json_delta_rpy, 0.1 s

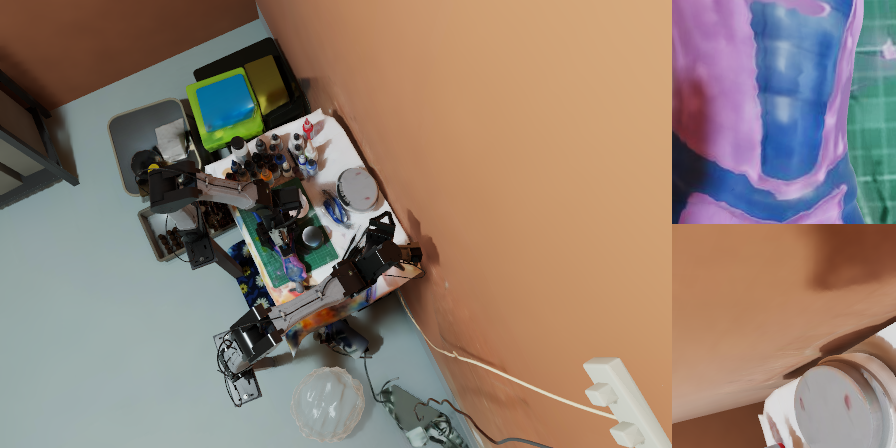R 519 -25 207, 59 62 -52, -23 -49 -84, 86. L 244 83 20, 1 -46 -89, -100 -4 2, 74. Camera 272 -289 1450, 10 25 -96, 93 -36 0

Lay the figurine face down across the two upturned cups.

{"right": {"position": {"x": 2.2, "y": 0.9, "z": 4.5}, "rotation": {"roll": 1.2, "pitch": -1.1, "yaw": 0.2}}, "left": {"position": {"x": -4.9, "y": 0.7, "z": 12.2}, "rotation": {"roll": 0.3, "pitch": 0.7, "yaw": 0.0}, "grip": 0.36}}
